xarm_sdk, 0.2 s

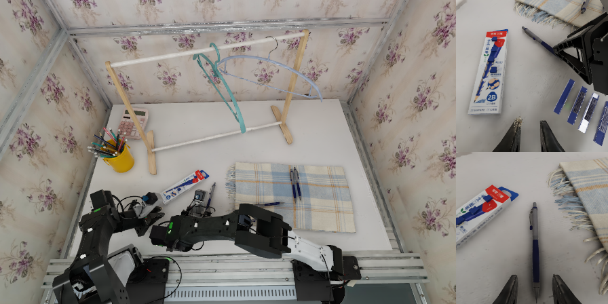R 196 97 46, 76 -21 -62, -26 -97 1, 36. L 176 243 76, 43 -66 -62, -84 -55 0, 21. Camera -129 -7 923, 54 1 -84, -1 -100 -2
right.set_servo_cartesian([195.8, 96.6, 45.8, 178.7, -51.9, -13.9])
right.set_gripper_position(334)
left.set_servo_cartesian([175.8, 243.2, 76.1, 179.6, -51.8, -56.6])
left.set_gripper_position(193)

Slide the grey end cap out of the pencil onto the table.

right.set_servo_cartesian([201.1, 91.9, 36.1, 177.9, -51.5, -12.7])
right.set_gripper_position(336)
left.set_servo_cartesian([175.7, 243.1, 76.1, 179.4, -51.8, -56.4])
left.set_gripper_position(200)
